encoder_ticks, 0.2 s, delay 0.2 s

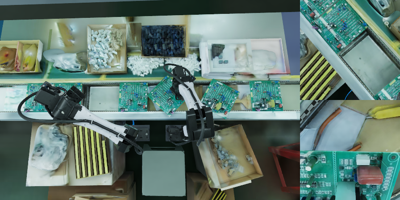R joints 11 88 49 -53 2 55, 232 -120 159, -1 -3 -100, -70 -72 2, 23. L joints 62 77 100 -84 6 12, 145 402 442, 32 39 -86, 76 -65 -2, 92. Camera -11 -2 1234, 19 5 -98, 0 -100 -5
2168,3044,2608,1448,2070,2674,23,2759,2927,3191,1095,2121,2186,92

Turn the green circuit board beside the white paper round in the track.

2182,2974,2553,1462,2057,2969,0,2759,2927,3191,1095,2121,2186,92
